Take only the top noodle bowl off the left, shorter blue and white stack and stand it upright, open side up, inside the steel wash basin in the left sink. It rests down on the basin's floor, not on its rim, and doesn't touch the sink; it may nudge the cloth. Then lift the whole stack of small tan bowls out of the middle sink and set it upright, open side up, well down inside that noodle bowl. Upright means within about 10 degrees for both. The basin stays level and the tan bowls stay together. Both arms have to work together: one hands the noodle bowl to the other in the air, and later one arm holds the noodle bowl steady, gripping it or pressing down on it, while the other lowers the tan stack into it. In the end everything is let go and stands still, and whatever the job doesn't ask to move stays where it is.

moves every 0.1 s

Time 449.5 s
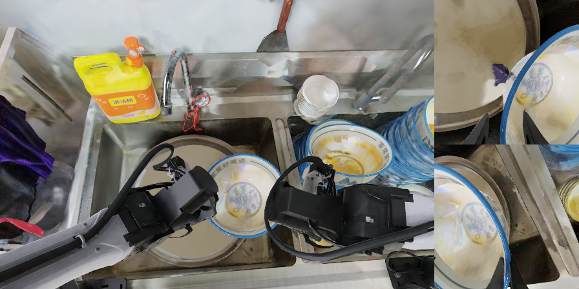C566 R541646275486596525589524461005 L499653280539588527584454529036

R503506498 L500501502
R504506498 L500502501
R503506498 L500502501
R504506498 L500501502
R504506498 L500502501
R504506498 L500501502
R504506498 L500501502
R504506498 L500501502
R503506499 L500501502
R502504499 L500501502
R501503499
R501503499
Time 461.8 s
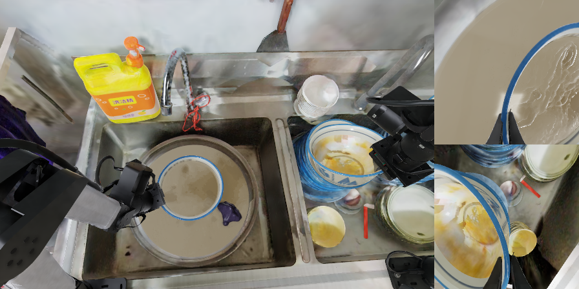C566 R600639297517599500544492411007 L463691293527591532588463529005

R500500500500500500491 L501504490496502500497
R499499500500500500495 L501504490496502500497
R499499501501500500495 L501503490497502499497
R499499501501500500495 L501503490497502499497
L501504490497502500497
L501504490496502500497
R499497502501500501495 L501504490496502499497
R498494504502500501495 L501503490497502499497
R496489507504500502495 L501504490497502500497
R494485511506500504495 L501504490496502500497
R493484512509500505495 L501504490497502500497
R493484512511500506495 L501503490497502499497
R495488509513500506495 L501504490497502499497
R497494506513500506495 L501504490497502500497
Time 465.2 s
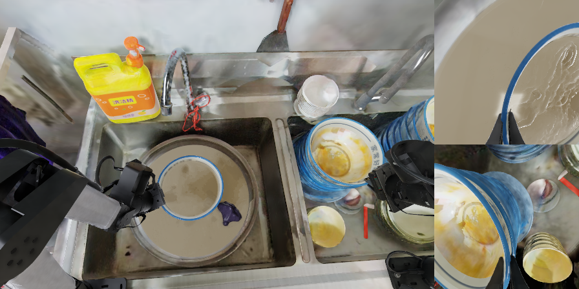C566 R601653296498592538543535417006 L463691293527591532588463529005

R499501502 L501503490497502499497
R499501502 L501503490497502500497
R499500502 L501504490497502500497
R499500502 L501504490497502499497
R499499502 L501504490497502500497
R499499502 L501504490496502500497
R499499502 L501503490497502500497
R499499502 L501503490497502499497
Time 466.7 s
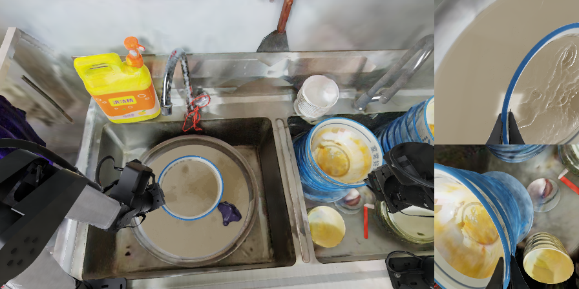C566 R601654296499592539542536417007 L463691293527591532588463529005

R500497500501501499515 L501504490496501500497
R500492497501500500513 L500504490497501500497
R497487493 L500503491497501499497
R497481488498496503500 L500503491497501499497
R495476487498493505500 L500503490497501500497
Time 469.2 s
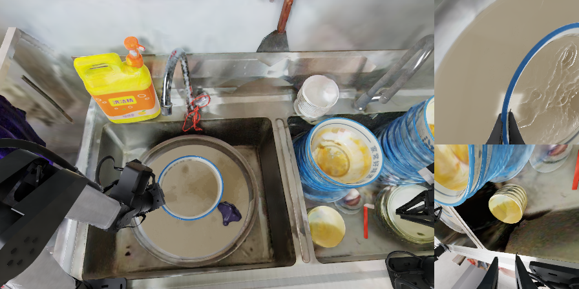C566 R610645273450587499581546463017 L463691293527591532588463529005

R490494497501494510500 L500503491497501499497
R490493498501496509500 L500503491497501499497
R490493498500498509500 L500503491497501500497
R490493498500499509500 L500503491497501500497
R490493498499499509500 L500503491497501499497
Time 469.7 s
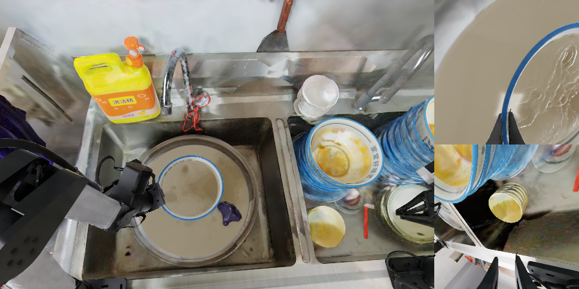C566 R610645273449586498581547466017 L463691293527591532588463529005

R490493498499499509500 L500503491497501499497
R490493498499499509500 L500503491497501500497
R490493499500499508500 L500503491497501500497
R490493499500499508500 L500503491497501499497
R490493499500499508500 L500503491497501499497
R491493499499499508500 L500503491497501500497
R491493499500499508500 L500503491497501500497
R491494499500499508500 L500503491497501499497
R492494500500500507500 L500503491497501499497
R493494500500500507500 L500503491497501500497
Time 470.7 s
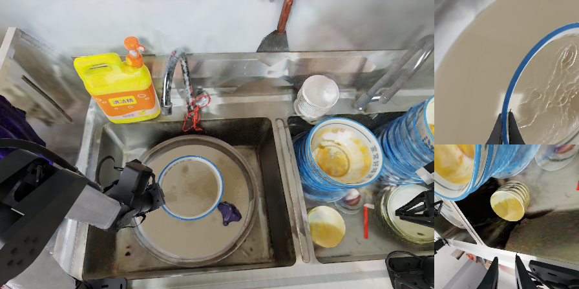C566 R609645273448585498581549466017 L463691293527591532588463529005

R493495500500500506500 L500503491497501500497
R493495499500500506500 L500503491497501499497
R493495499500499506500 L500503491497501499497
R493495499500499506500 L500503491497501500497
R493495499500499506500 L500503491497501500497
R493495499500500506500 L500503491497501500497
R493495499500500506500 L500503491497501499497
R494496500500500505500 L500503491497501500497
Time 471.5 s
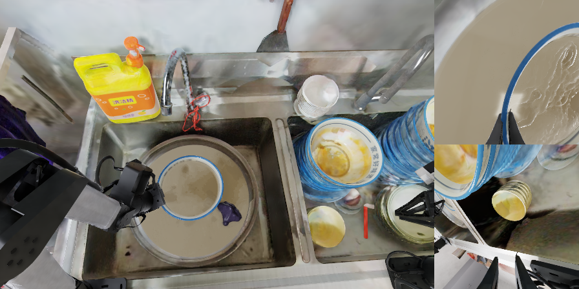C566 R609644273446584498580550466017 L463691293527591532588463529005

R495496500500500505500 L500503491497501500497
R495496500500500504500 L500503491497501499497
R495497500500500504500 L500503491497501499497
R495497499500500504500 L500503491497501500497
R496497499500500504500 L500503491497501500497
R495497499499500504500 L500503491497501499497
R496497499500500504500 L500503491497501499497
R496497499500500504500 L500503491497501500497
R495497499500500504500 L500503491497501500497
R495497499500500504500 L500503491497501499497
R495506496498500505500 L500503491497501499497
R494515492497500506500 L500503491497501500497
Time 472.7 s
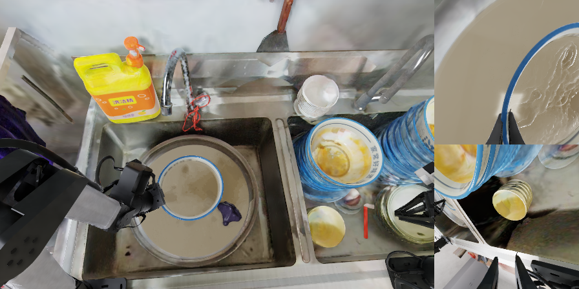C566 R608646272445584497579550466017 L463691293527591532588463529005

R493527487496501507500 L500503491497501500497
R492533485495501508500 L500503491497501499497
R492531485495501509500 L500503491497501499497
R492531485495501509500 L500503491497501500497
R491533486496501509500 L500503491497501500497
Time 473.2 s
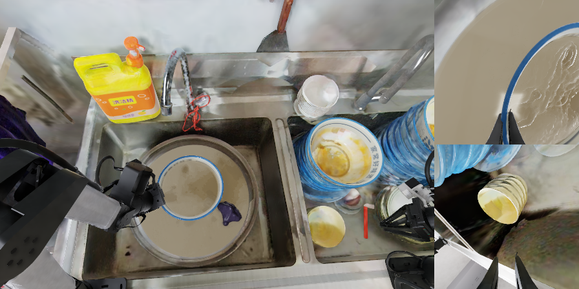C566 R608661268441581494576552461017 L463691293527591532588463529005

R491529487496501508500 L500503491497501499497
R492530489497501507500 L500503491497501500497
R494533493498500506500 L500503491497501500497
R494530492497500505500 L500503491497501500497
R493531490496500505500 L500503491497501499497
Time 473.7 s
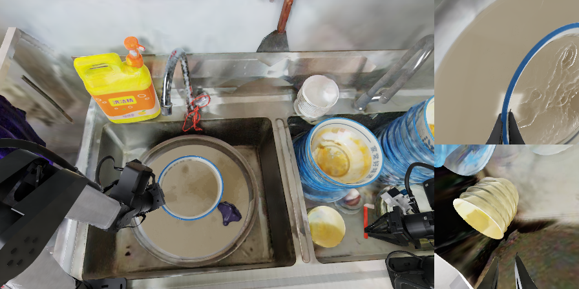C566 R607676266439579494575554461017 L463691293527591532588463529005

R494533493498500505500 L500503491497501499497
R493529490496500505500 L500503491497501500497
R493527489496500505500 L500503491497501500497
R493526492497501505500 L500503491497501499497
R493520491497501505500 L500503491497501499497
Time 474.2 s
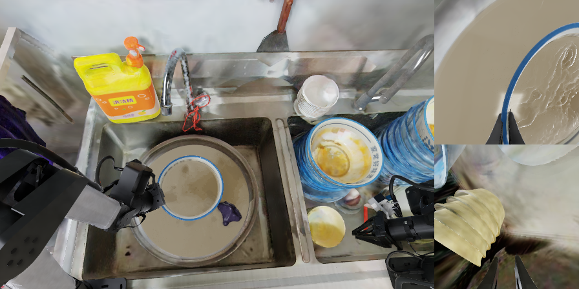C566 R607691265439579493574554460017 L463691293527591532588463529005

R492516493497501504500 L500503491497501500497
R493514499499501504500 L500503491497501500497
R492513498498501504500 L500503491497501499497
R492509498498501504500 L500503491497501499497
R490506498498501504500 L500503491497501500497
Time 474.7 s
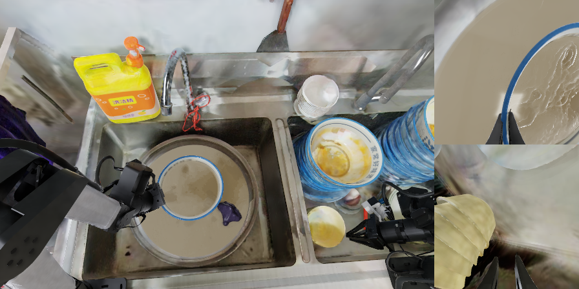C566 R606698265439579494574554461017 L463691293527591532588463529005

R489503499498501504500 L500503491497501500497
R487502497497501505500 L500503491497501499497
R488501497497501505500 L500503491497501499497
R488501495497502504500 L500503491497501500497
R488501496498502504500 L500503491497501500497
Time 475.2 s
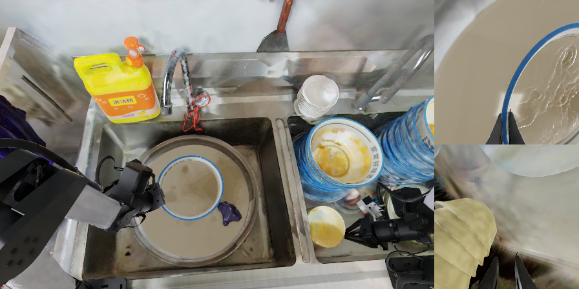C566 R604701267439579495575555463017 L463691293527591532588463529005

R490499492495502504500 L500503491497501499497
R492496488493502504500 L500503491497501499497
R494495491495502504500 L500503491497501500497
R494496492496501504500 L500503491497501500497
R494496492497500504500 L500503491497501499497
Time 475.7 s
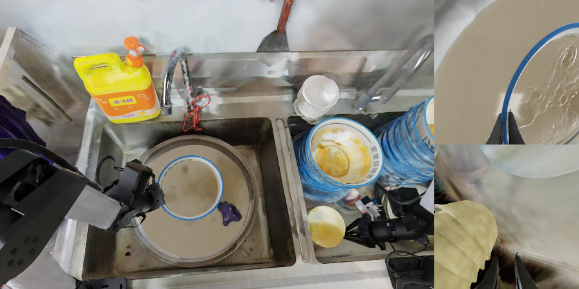C566 R603701267439579495574555461017 L463691293527591532588463529005

R494496491497500504500 L500503491497501499497
R494496491496500504500 L500503491497501500497
R494495491496500504500 L500503491497501500497
R494495492497500504500 L500503491497501499497
R494496493497500504500 L500503491497501499497
R494495492497500504500 L500503491497501500497
R495496492497500504500 L500503491497501500497
R495496492497500504500 L500503491497501499497
R490494493497500504500 L500503491497501499497
R485493494497500504500 L500503491497501500497
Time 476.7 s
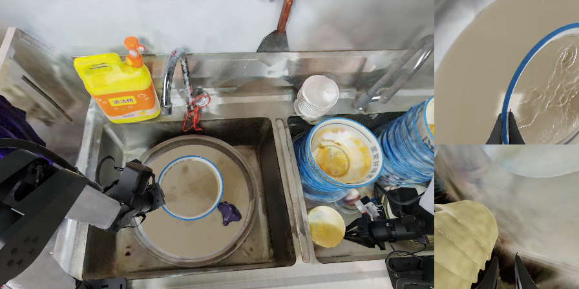C566 R602701267439579495574556462017 L463691293527591532588463529005

R486493492496500504500 L500503491497501500497
R487493490494502504500 L500503491497501499497
R488493492495503503500 L500503491497501499497
R487493492495502503500 L500503491497501500497
R490494489493502503500 L500503491497501500497
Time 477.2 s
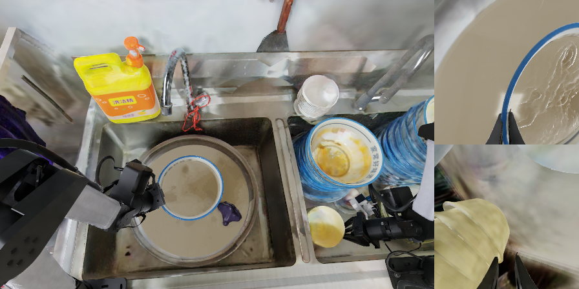C566 R598700267438578495574556463017 L463691293527591532588463529005

R491494492493502503500 L500503491497501499497
R491493495495502503500 L500503491497501499497
R492493496497501503500 L500503491497501500497
R493493498498501503500 L500503491497501500497
R495493499499501503500 L500503491497501499497
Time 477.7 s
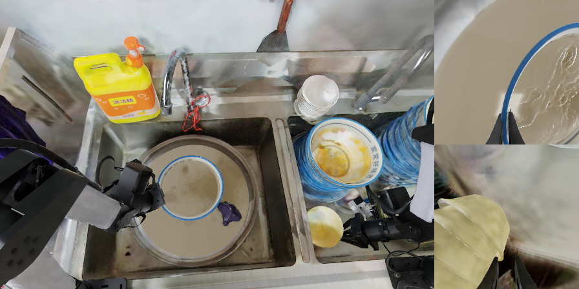C566 R596700266438578493573554459017 L463691293527591532588463529005

R495494499500500503500 L500503491497501499497
R495494499500500503500 L500503491497501500497
R495494499500500503500 L500503491497501500497
R496494498499500503500 L500503491497501499497
R496495498499499503500 L500503491497501499497
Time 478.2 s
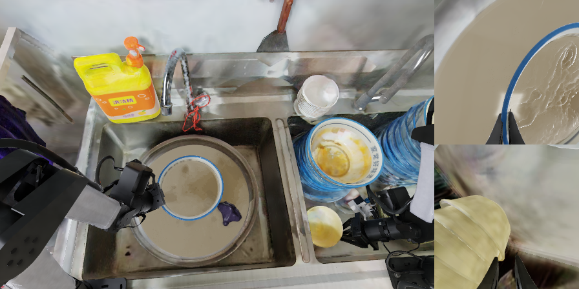C566 R596699266438578493573554459017 L463691293527591532588463529005

R496495498500499503500 L500503491497501500497
R496495500500499503500 L500503491497501500497
R496495499500499503500 L500503491497501500497
R496495500500499503500 L500503491497501499497
R496495499500499503500 L500503491497501499497
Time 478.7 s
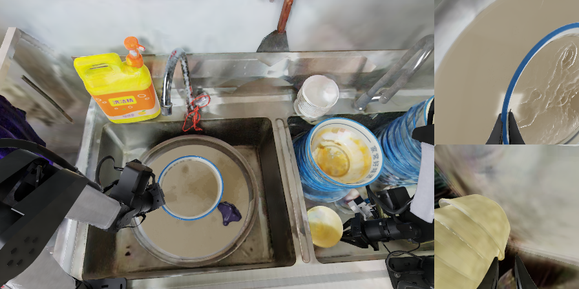C566 R596699266438578493573554458017 L463691293527591532588463529005

R495495500501499503500 L500503492497501499497
R496498499501499503500 L500503491497501500497
R497501498500499503500 L500503491497501500497
R497505495499499503500 L500503492
R498507495498499503500 L500503493
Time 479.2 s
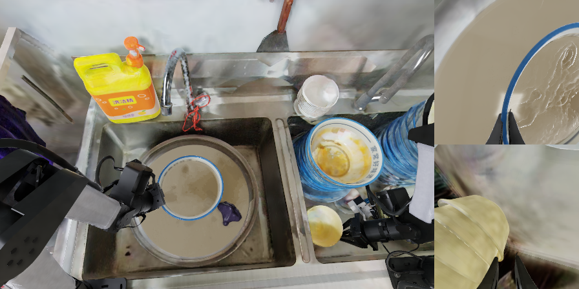C566 R596700266438578494573555459017 L463691293527591532588463529005

R497507496499499503500 L500503492
R497508499 L500503492
R498511499 L500503492497501499497
R500510501 L500503492
R500508502 L500503492
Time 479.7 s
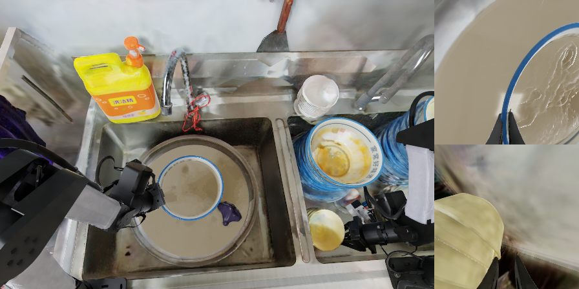C566 R595702264436576492571556458017 L463691293527591532588463529005

R500506504 L500503492
R500505504 L500503492497501499497
R500505504 L500503493
R500505504 L501502493
R500505504 L501502493
R500505504 L501502494
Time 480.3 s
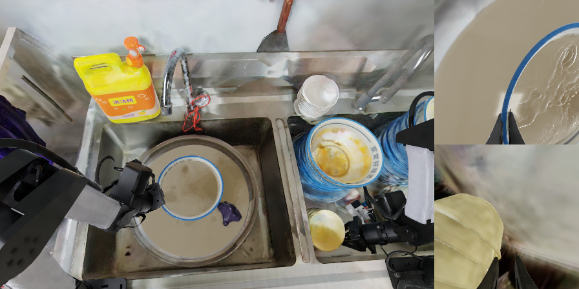C566 R596702264436576492572556458017 L463691293528591532588463530005

R500505504 L500502494
R500504504 L500502494
R500503503 L501502494
R500502503 L501502494
R500502503 L500502494
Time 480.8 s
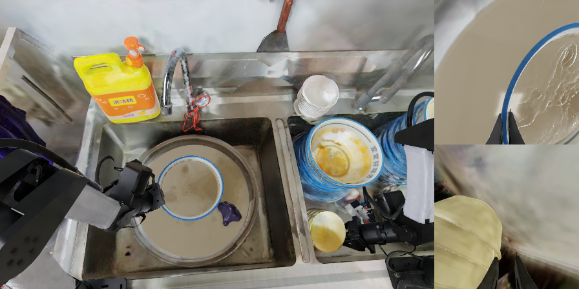C566 R595702264435576491571556458017 L463692293528591532588463530005

R500502503 L500502494
R500502503 L501502494
R500502503 L501502494
R500502503 L500502494
R500502503 L501502494
R500502503 L501502494
R500502503 L500502494
R501502502 L500502494
R501501502 L501502494
L501502494
L500502494
R502498501 L500502494
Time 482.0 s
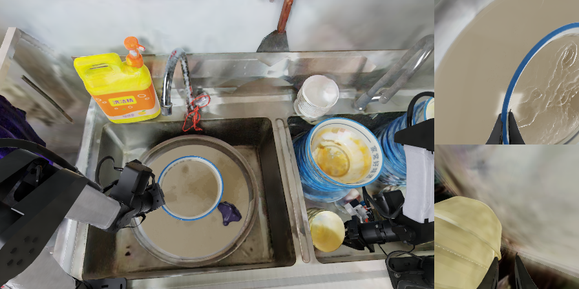C566 R595703264435576492571557459017 L463692293528591532588463530005

R502495502 L500502494
R502491505 L501502494
R502487509 L501502494
R501485509 L500502494
R498484506502500502500 L501502494
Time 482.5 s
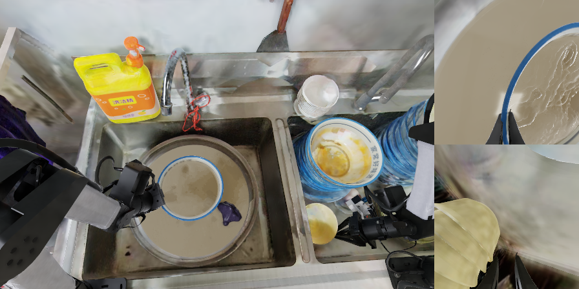C566 R596701267438578492574554460017 L463692293528591532588463530005

R495486502501500503500 L501502495
R493487500500500503500 L501502495
R494489495498501503500 L501502495
R495490493497501503500 L500502494
R497491491496501503500 L500502494
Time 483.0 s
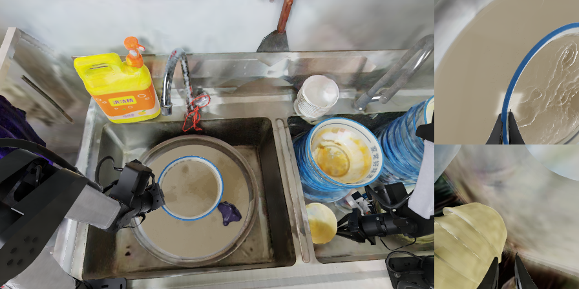C566 R596700270438578494573555461017 L463692293528591532588463530005

R497491492497500503500 L501502495
R497491492498500503500 L501502495
R496491493498500503500 L501502495
R497491492497500503500 L500502494
R497491492497500503500 L500502494
R496491493498500503500 L501502495
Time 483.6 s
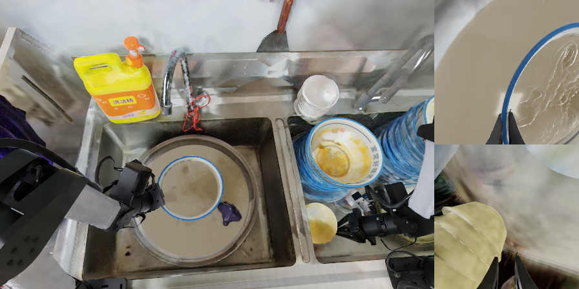C566 R596700269438578494574555460017 L463692293528591532588463530005

R496491494498501504500 L501502495
R496491493498501503500 L500502495
R496491492498500503500 L500502495
R497491491497500503500 L501502495
R497491490497500503500 L500502495
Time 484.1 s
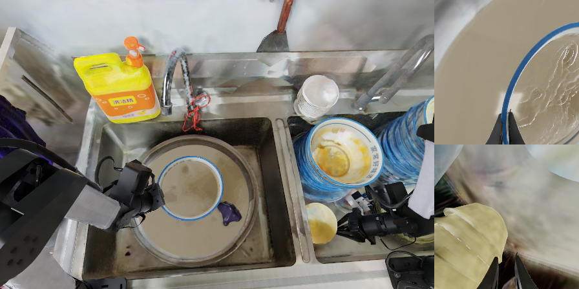C566 R596700270438578495574555461017 L463692293528591532588462530005

R497491491497500503500 L500502495
R496492488497500503500 L500502495
R496493485497500504500 L500502495
R496494480496500503500 L500502495
R497495472493500503500 L501502495
R498495471492500502500 L501501496
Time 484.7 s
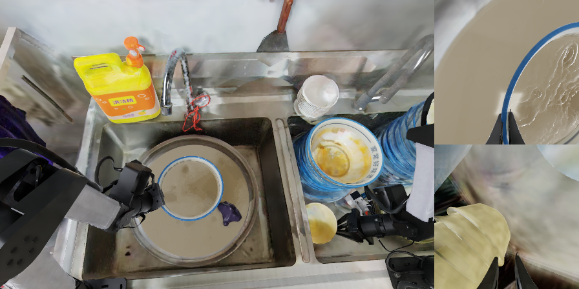C566 R594700270437578497573558464017 L463692292528591532588462530005

R497493475492501502500 L501501497
R495491479492501502500 L501501498
R494490482492501502500 L501501498
R493490484492501502500 L501501497
R495489487494501502500 L501501497
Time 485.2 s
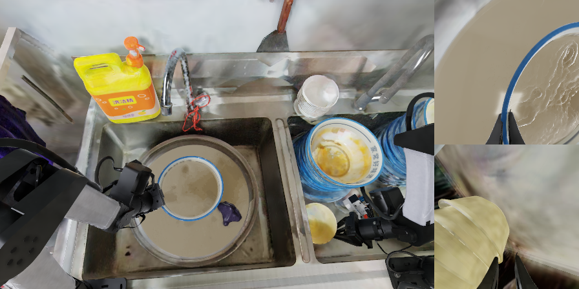C566 R593700267438578495574556462017 L463692292528591532588462530005

R496489489495501503500 L501501498
R497489490496501503500 L501501498
R497489490497501503500 L501501497
R497489490497500503500 L501501497
R497490489496500503500 L501501498
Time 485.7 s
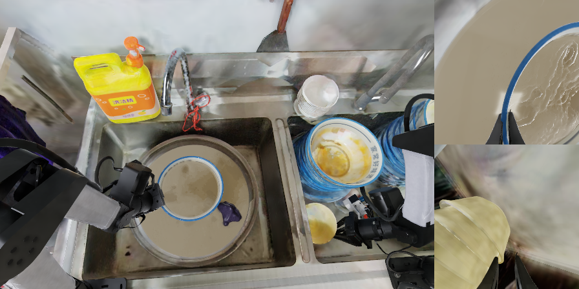C566 R593700267438579495574555461017 L463692292528591532588462530005

R497490489496500503500 L501501498
R498490489496500503500 L501501498
R498490489496500504500 L501501497
R498490489496500504500 L501501497
R497490489496500504500 L501501497
R497490489496500504500 L501501498
R498490489496500504500 L501501498
R498492490496500504500 L501501498
R498495490496500504500 L501501498
R499498491496499504500 L501501498
R499500492496499504500 L501501498
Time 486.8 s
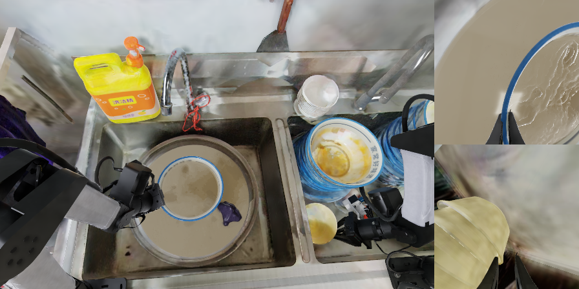C566 R592701267438578495573555461017 L463692292528591531588462530005

R499499492497499504500 L501501498
R499500492497499503500
R500502492496500502500
R500502492496500502500
R501503492497500501500
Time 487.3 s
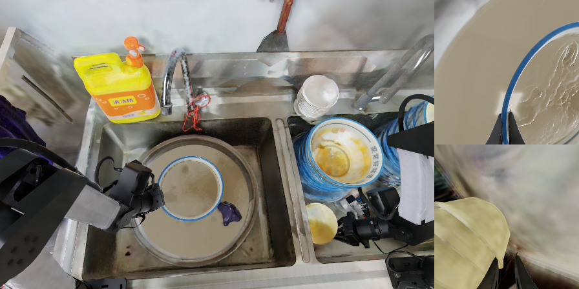C566 R592702267436576494572557461017 L463692292528591531588462530005

R501504493
R502503493497500500500
R502502493497501499500
R503501492497501499500
R504501492496501499500
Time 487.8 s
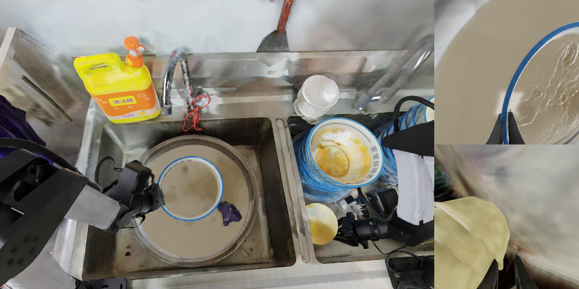C566 R591703267435575494571559461017 L463692292528591531588462530005

R504501493496501498500
R503501493497501499500
R503501493497501499500
R504501492496501498500
R504501492496501498500
R504501493497501498500
R503501494497501498500
R504501493497501498500
R504501494497501498500
R504501494497501498500
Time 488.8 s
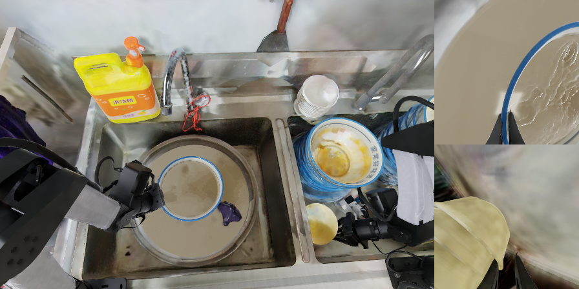C566 R591703267434575494571559461017 L463692292528591531588462530005

R504501494497501498483
R504501494497501498483
R506503494497501497495
R505503494497501497495
R505502493497501497495
R505502493497501497495
R505502494497501497495
R503499496497501498495
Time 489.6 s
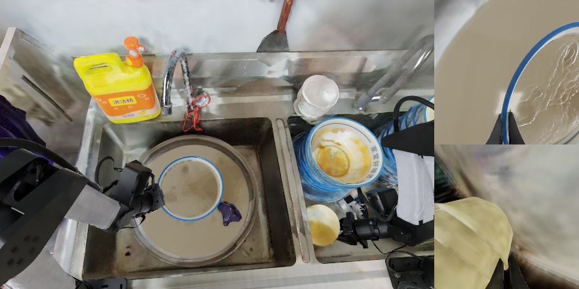C566 R591702267433574494570560462005 L463692292528591531588462530005

R501495499498501499495
R502483501499501500495
R502470504501501501495
R503455503502500502495
R499442501504499507495
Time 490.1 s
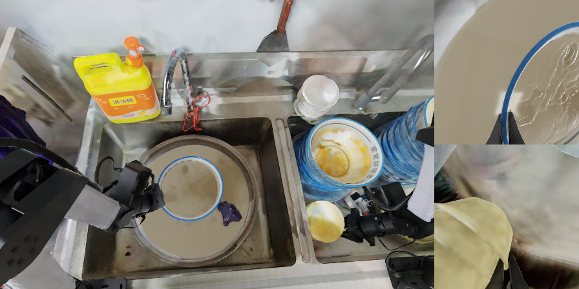C566 R594696269440580493574552458005 L463692292528591531588462530005

R495433499505498510495
R492429499506497511495
R490427502507497512495
R488428505508498512495
R486427512509498513495
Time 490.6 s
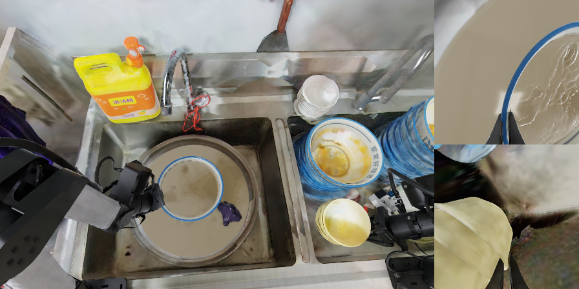C566 R597671265442581490575549456005 L463692292528591531588462530005

R485424516510498513495
R477428513509497513495
R469432510508496514495
R458438503504496513495
R452442497500497513495
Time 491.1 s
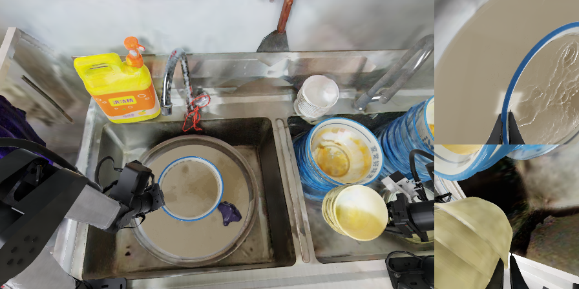C566 R590648268439579495576557467005 L463692292528591531588462530005

R450452499498499512495
R450461504497501511495
R457470505495501509495
R458477506494500507495
R455480509496499507495
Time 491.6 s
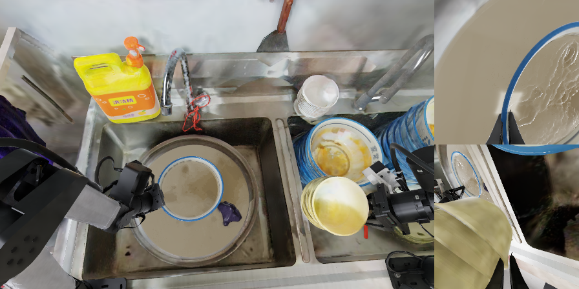C566 R574641272436577494574559468005 L463692292528591531588462530005

R451479511498498508495
R450478511498497508495
R450479510498496508495
R449478511498495508495
R449478510498495508495
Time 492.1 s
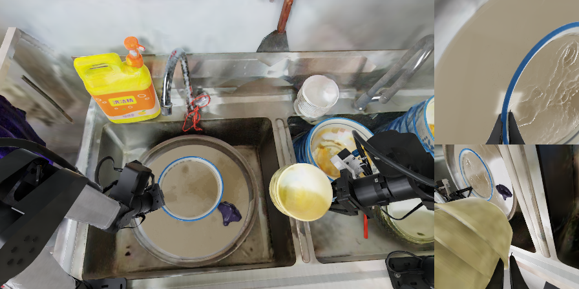C566 R557640278437577492575558469005 L463692292528591531588462530005

R449477510499495509495
R449477510499495509495
R449476510499494509495
R448476510499494509495
R447476510499494509495
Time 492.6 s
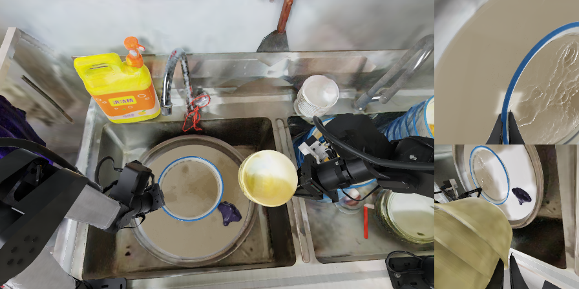C566 R540639285437577489576559472005 L463692292528591531588462530005

R447479508499494509495
R448482507498494508495
R452484505498494507495
R453489505497495506495
R454493504497496505495
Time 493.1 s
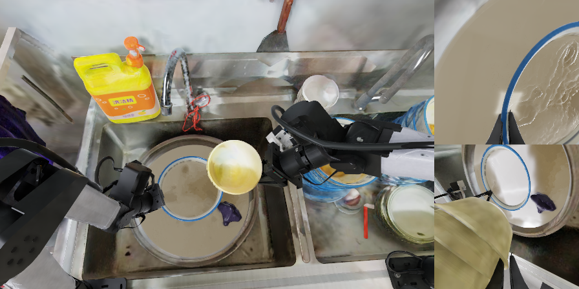C566 R523642291437577487577558474005 L463692292528591531588462530005

R456495502497496504495
R457496501496496503495
R455496502496497504495
R455494503497497505495
R456497502497497505495
